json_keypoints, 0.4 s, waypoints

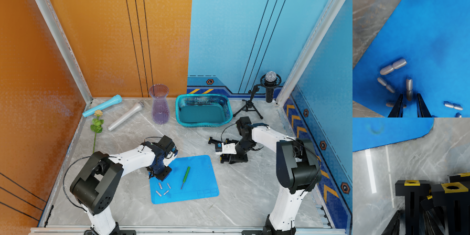R 340 -213 16, 1 26 -97, 100 -5 -1, 32. L 260 120 16, 10 -8 -99, -64 -76 0, 19. Camera -132 55 900, 64 0 -77, 0 -100 1
{"right": {"points": [338.8, -243.8, 132.0, 313.7, -211.9, 16.1, 365.4, -214.4, 15.8]}, "left": {"points": [248.8, 130.0, 135.1, 247.9, 105.1, 16.1, 273.0, 134.8, 16.1]}}

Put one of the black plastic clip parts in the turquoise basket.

{"right": {"points": [338.7, -243.6, 132.0, 316.0, -212.0, 16.1, 363.1, -214.3, 15.8]}, "left": {"points": [249.2, 129.7, 135.1, 249.6, 105.9, 16.2, 272.6, 133.1, 16.1]}}
